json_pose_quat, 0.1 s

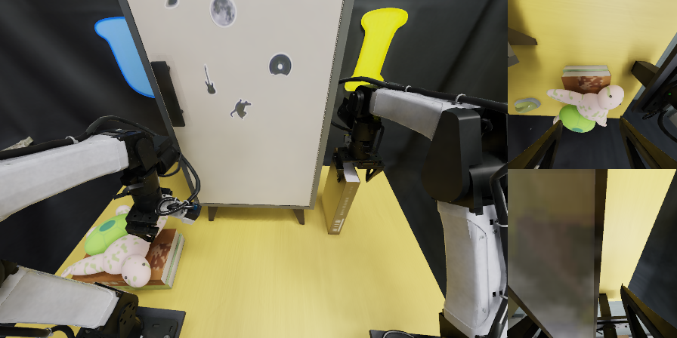R 406 -217 238, -4 -5 -100, 2 -100 5, 75. L 207 307 247, -2 20 -98, -100 -8 0, 74. Camera -82 -2 702, 74 12 -66, 10 -99 -6
{"right": {"position": [0.406, -0.217, 0.238], "rotation": [0.024, 0.999, 0.007, -0.020], "gripper": 0.075}, "left": {"position": [0.207, 0.307, 0.247], "rotation": [0.066, -0.730, 0.676, 0.074], "gripper": 0.074}}

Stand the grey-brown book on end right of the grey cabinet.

{"right": {"position": [0.382, -0.208, 0.309], "rotation": [0.001, 0.999, 0.006, 0.054]}, "left": {"rotation": [0.065, -0.730, 0.676, 0.074], "gripper": 0.075}}
